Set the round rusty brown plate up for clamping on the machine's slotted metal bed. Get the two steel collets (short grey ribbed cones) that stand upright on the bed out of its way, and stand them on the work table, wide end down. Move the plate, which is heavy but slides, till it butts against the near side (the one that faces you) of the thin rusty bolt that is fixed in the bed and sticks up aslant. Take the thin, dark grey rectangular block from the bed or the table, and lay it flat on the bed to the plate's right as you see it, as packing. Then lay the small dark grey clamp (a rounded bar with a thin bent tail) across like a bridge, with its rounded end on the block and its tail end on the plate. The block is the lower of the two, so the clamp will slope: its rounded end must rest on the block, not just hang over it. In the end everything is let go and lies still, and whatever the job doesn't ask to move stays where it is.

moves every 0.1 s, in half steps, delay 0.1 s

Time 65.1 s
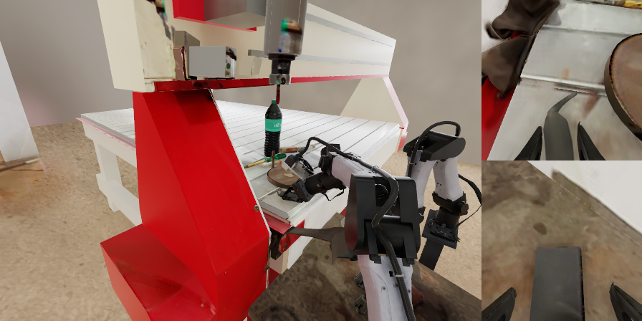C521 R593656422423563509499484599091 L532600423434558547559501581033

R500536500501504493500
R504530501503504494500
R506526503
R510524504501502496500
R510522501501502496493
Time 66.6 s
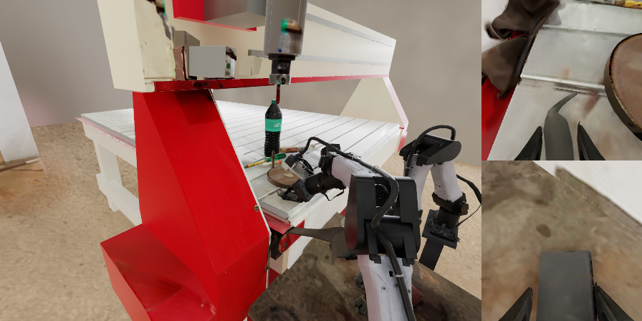C521 R592659421423563509499485599058 L532600423434558547559501581033

R509510508504502496493
R509510508504502496490
R509510508
R509510508
R509510508
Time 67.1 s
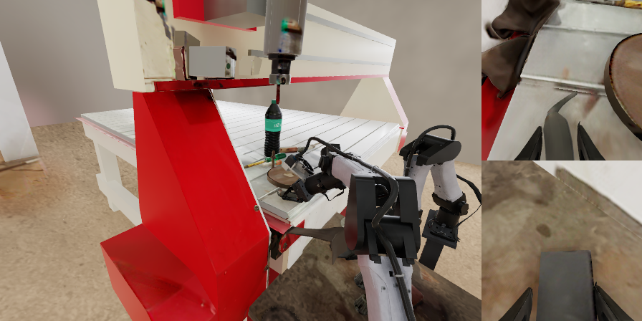C521 R592659421423563509499485599058 L532600423434558547559501581033

R509510508
R509510508504502496490
R507510510504502496490
R507510510504502496490 L500500500500500500534
R509510508 L500500500500500500534
R509510508 L497496500501498501518
R509510508 L493494499
R509510508 L493494499
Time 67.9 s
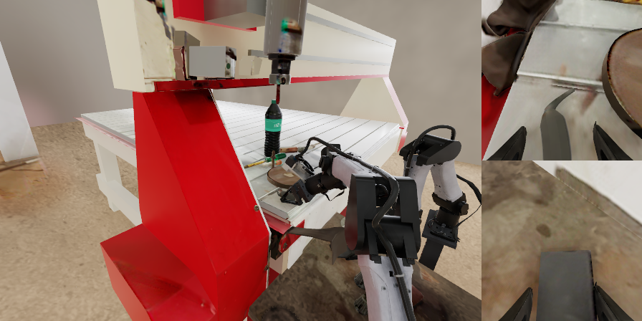C521 R592659421423563509499485599058 L533600423436560548560501580066

R510510507 L493494499
R516474501 L503460491
R521436498503498494490 L512426484
R521406503 L510416468506504503500
R507384498496494507490 L505434456507512501500
R491374495492490514490 L496450434499518501500
R491400492492490514490 L494450442499516501500
